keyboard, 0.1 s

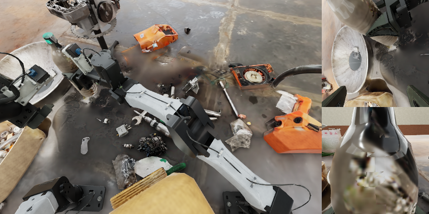R -330 387 371, -93 0 38, 38 1 93, 74. L -362 338 213, -13 71 69, 69 57 -44, 88. Camera 563, -2 88 47, 100 2 0

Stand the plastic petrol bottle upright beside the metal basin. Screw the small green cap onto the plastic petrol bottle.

R> f2 x10
